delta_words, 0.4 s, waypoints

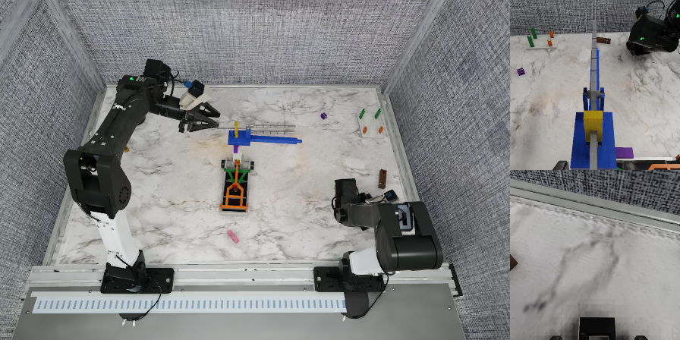R 414 908 359, 80 54 27, 33 0 -95, 42. L -98 658 523, 93 36 -4, -4 1 -100, 32. Camera 923, 2 87 48, 100 -2 0

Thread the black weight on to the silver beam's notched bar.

R down 1 tipaway 0 close 5 L right 0 tipaway 0 open 1
